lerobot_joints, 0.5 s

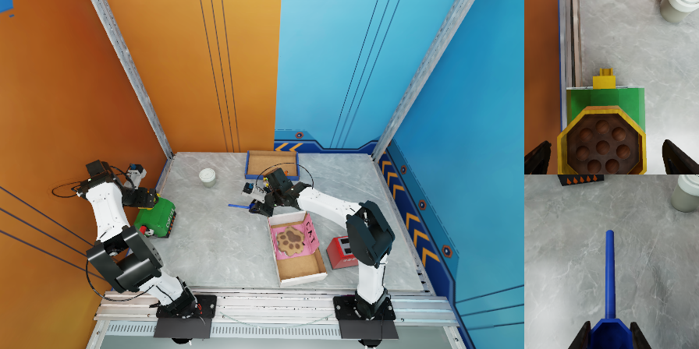R joints 41 112 84 -23 -27 -28, 328 85 130, 12 71 -69, 98 -18 -2, 32. L joints 38 92 87 -64 17 37, 316 489 204, 45 -2 -89, -4 -100 0, 93. Camera -123 40 882, 64 1 -77, 1 -100 0
{"right_j1.pos": 41.1, "right_j2.pos": 112.3, "right_j3.pos": 84.2, "right_j4.pos": -23.2, "right_j5.pos": -27.2, "right_j6.pos": -27.8, "right_grip.pos": 34, "left_j1.pos": 38.1, "left_j2.pos": 91.8, "left_j3.pos": 86.6, "left_j4.pos": -63.7, "left_j5.pos": 17.3, "left_j6.pos": 36.9, "left_grip.pos": 100}

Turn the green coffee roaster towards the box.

{"right_j1.pos": 39.3, "right_j2.pos": 109.3, "right_j3.pos": 82.1, "right_j4.pos": -23.4, "right_j5.pos": -28.8, "right_j6.pos": -30.4, "right_grip.pos": 0, "left_j1.pos": 38.0, "left_j2.pos": 93.0, "left_j3.pos": 86.3, "left_j4.pos": -62.7, "left_j5.pos": 16.2, "left_j6.pos": 36.2, "left_grip.pos": 100}
